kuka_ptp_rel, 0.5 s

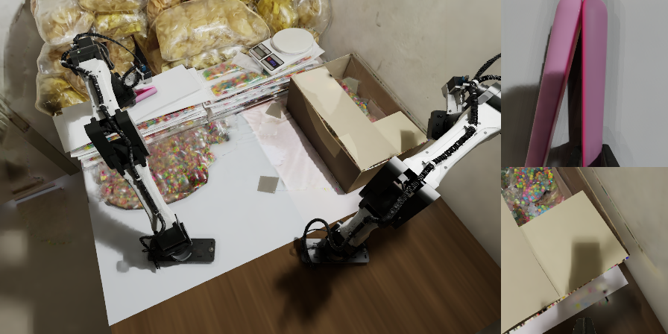R joints -53 90 102 -79 -23 -43, 254 -458 284, 53 -4 -85, -9 -100 -1, 0. L joints 27 126 130 -79 11 76, 443 417 181, 32 -5 -95, -75 -63 -21, 13. Camera -198 8 896, 48 2 -88, 1 -100 -1

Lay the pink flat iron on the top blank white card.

L: PTP_REL {A1 -0.03, A2 -0.79, A3 -2.16, A4 0.91, A5 0.02, A6 -0.12}
L: GRIP(0.0)
